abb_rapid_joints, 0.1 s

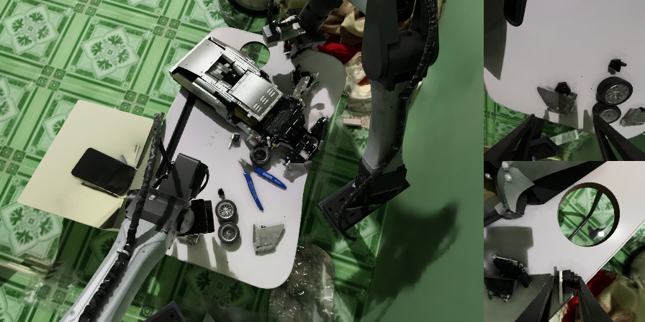R joints -18 127 95 -61 -20 -98, 403 -368 14, 5 34 -94, 98 -18 -1, 33. L joints -53 93 61 -58 0 -28, 165 76 57, 1 -1 -100, -42 -91 1, 80. Camera 59 5 799, 20 -13 -97, -54 -84 0
T_ROB_R: MoveAbsJ [-17.8,126.7,94.6,-61.0,-19.9,-97.9], vmax, fine, tool0;
T_ROB_R: g_MoveTo 33.3;
T_ROB_L: MoveAbsJ [-53.3,93.2,61.4,-57.5,0.1,-28.3], vmax, fine, tool0;
T_ROB_L: g_MoveTo 80.0;

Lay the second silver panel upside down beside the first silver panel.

T_ROB_R: MoveAbsJ [-17.8,125.9,95.8,-63.0,-19.8,-97.9], vmax, fine, tool0;
T_ROB_L: MoveAbsJ [-52.5,94.3,54.9,-50.6,0.2,-29.4], vmax, fine, tool0;
T_ROB_L: g_MoveTo 80.8;
